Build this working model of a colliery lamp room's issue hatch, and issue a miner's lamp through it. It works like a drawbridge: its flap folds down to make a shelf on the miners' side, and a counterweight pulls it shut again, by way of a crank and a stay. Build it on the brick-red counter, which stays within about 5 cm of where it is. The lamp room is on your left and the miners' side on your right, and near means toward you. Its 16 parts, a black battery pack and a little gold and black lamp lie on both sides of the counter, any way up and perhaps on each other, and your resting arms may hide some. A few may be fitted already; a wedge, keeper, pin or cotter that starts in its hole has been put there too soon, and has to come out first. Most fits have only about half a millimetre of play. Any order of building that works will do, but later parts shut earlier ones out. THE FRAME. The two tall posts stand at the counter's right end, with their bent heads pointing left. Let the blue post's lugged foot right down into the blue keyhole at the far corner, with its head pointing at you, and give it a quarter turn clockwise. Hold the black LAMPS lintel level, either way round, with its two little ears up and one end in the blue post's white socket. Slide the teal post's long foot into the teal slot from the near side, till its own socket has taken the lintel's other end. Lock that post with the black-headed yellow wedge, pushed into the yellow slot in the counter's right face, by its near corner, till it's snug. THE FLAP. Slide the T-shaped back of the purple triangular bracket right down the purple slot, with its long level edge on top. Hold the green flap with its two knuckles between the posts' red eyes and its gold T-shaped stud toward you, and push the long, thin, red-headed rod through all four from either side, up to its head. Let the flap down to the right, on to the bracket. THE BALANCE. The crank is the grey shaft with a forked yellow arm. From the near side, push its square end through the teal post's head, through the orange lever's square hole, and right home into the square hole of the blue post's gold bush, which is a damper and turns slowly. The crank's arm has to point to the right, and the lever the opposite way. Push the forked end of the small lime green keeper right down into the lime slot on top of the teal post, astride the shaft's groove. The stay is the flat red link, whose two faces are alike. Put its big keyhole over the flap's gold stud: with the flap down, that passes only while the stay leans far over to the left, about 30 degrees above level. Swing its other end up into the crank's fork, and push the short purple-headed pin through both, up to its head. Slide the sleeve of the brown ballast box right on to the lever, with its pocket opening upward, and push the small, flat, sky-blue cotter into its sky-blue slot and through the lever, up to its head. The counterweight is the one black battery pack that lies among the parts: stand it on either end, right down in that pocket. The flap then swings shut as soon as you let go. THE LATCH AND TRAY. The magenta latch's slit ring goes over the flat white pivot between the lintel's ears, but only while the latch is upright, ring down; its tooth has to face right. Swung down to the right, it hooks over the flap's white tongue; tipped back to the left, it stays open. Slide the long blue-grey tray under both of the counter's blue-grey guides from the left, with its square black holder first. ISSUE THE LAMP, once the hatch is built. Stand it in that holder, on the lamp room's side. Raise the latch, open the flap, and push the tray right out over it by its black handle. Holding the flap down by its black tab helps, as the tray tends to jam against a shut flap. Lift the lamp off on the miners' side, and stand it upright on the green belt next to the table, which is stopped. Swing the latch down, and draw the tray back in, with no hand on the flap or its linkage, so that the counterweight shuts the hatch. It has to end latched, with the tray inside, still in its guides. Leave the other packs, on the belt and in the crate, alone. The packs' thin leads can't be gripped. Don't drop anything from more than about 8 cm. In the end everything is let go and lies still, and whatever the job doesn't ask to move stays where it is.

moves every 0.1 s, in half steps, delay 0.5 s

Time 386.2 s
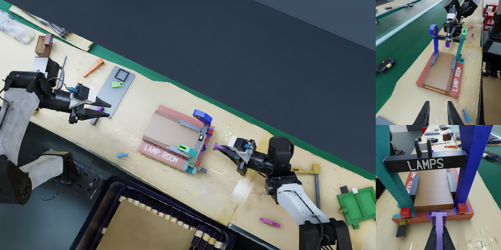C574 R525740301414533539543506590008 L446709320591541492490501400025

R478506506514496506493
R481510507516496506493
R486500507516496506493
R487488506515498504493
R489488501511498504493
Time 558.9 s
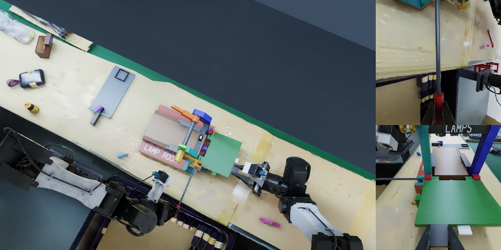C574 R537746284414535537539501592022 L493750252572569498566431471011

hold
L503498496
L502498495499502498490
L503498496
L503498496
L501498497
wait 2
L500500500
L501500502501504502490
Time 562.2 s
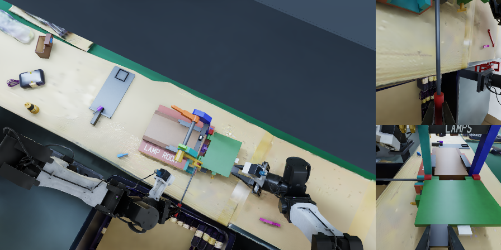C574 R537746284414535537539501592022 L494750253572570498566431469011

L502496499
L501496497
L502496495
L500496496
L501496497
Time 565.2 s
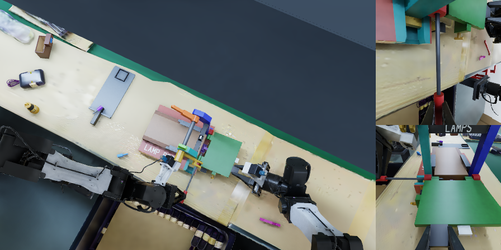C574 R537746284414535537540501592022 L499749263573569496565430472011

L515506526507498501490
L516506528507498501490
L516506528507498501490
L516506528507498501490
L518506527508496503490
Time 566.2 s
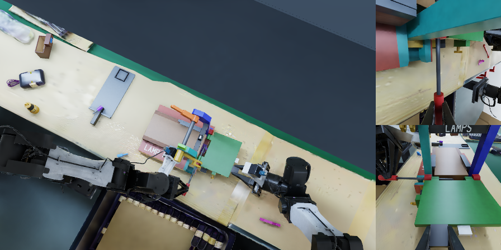C574 R537746284414535537540501592022 L501749269573568494564429471011

L511506513507498501490
L511506513507498501490
L508504512507498501490
L505502506
hold
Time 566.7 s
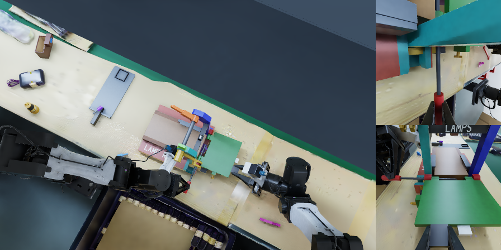C574 R537746284414535537540501592022 L502749271573568495565429471011

hold
hold
hold
hold
L501500497500500500516
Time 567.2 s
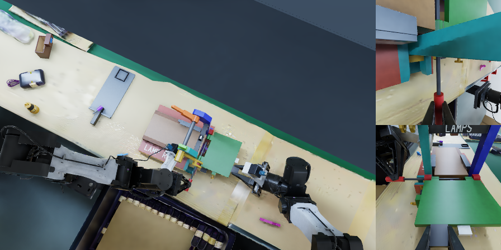C574 R537746284414535537540501592022 L503750272573569498565430470011

L502500499500502500516
L502500499500502500514
hold
L490496498
L481490498
L470480497
L456468497
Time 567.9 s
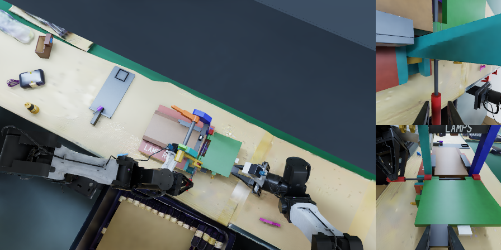C574 R537746284414535537539501592022 L503749272573569498565430469026

L437466498505490497500
L419476493513484498500
L412490485519472498514
L417496489524460495514
L441510489532448489508
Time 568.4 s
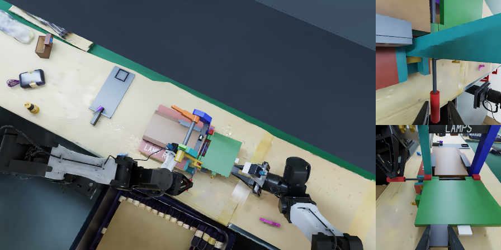C574 R537746284414535537539501592022 L502746273574568498564429469026

L460518491540436485500
L489526505540432483500
L515516517540432476500
L530498539535436472500
L530492548532444471500
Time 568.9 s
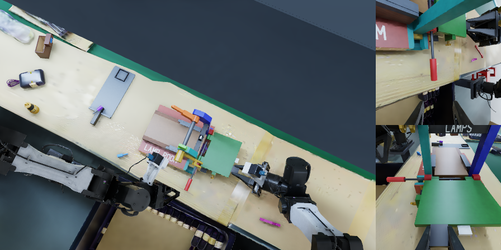C574 R537746284414535537539501592022 L490740263577563510562429465040

L521488557532454475500
L516490561531462481500
L505488551524472486500
L497488539516480492500
L490490525511488495500
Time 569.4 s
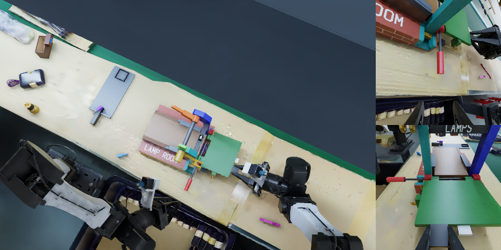C574 R537746284414535537539501592022 L494747260573549548566432470040

L489494519508492498500
L487498520509494500500
L488500517509494500500
L487500515507496501500
L491502513505496502500
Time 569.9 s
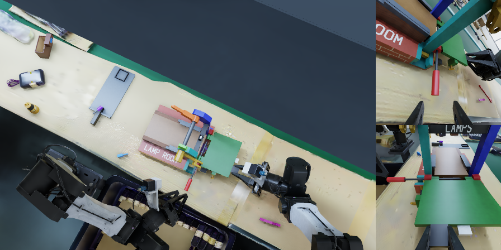C574 R537746284414535537539501592022 L498746265569538562564429472040

L491506509
L495506507
L495506504
L498504501
hold
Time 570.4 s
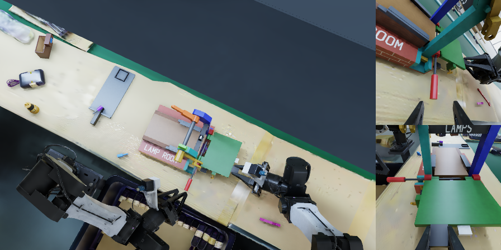C574 R537746284414535537539501592022 L497745267568535564564429472040

hold
hold
hold
hold
L507502501507500510500
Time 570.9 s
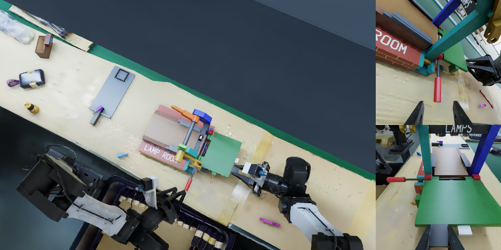C574 R537746284414535537539501592022 L496745268567535566565430471040

L512506503515500522500
L521506506521498530500
L521506507524498535500
L518508514519500529500
L512512521513502522500
L511512523507504514500
L513514518504504509500
L514516511501506506500
L516514506500506504500
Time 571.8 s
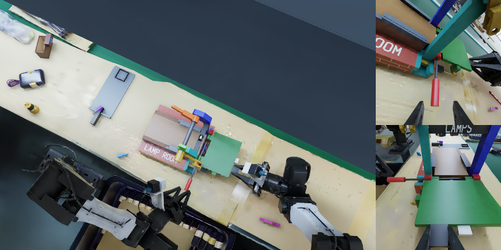C574 R537746284414535537539501592022 L500747268561537570574441467040

L515512504498506505500
L513510500497504504500
L510510497497504504500
L506510495497504504500
L506508495497504504500
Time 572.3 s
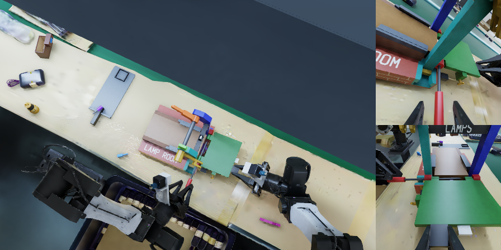C574 R537746284414535537539501592022 L502748274558536573577446465040

L505506496497504504500
L505506496497504504500
L505506496
L503504496
hold
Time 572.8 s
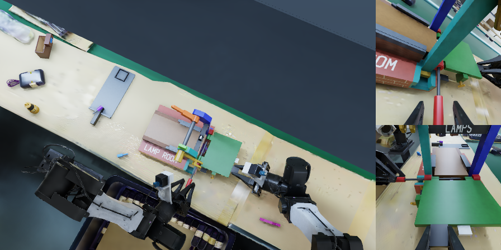C574 R537746284414535537539501592022 L503749274558536573577447465040

hold
hold
hold
L498500501500500500473
L498500501500500500474
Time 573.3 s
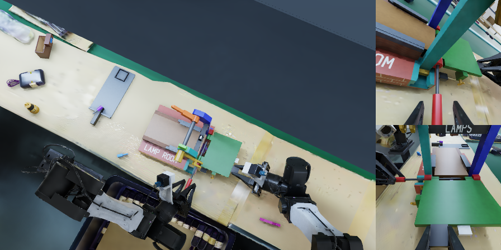C574 R537746284414535537539501592022 L503750274559538571577447464040

L498500501500500500486
hold
hold
hold
L500500500500500500486
